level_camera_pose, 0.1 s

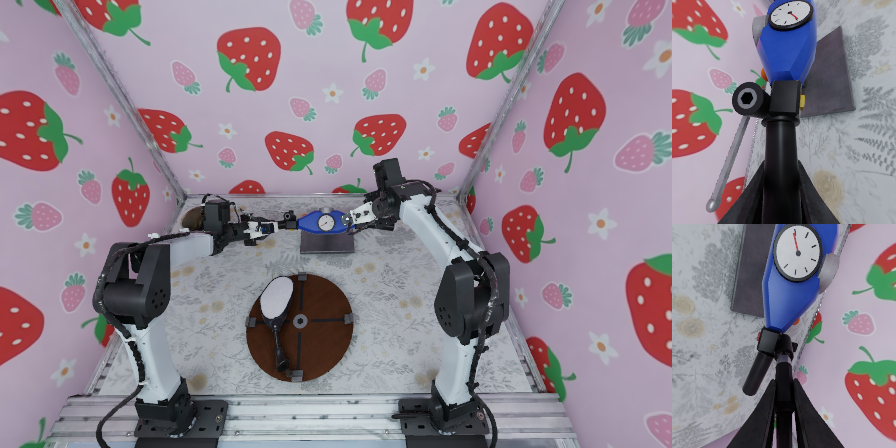R 104 612 544, -20 82 53, -32 -57 76, 18. L -217 700 564, 69 46 55, 12 68 -72, 29. Camera 802, 0 77 63, 100 0 0
R526653386480582553468443576018 L446675391569546555512568428029

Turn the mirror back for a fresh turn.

R527652386481580556437446556000 L445675391568546557513569428000
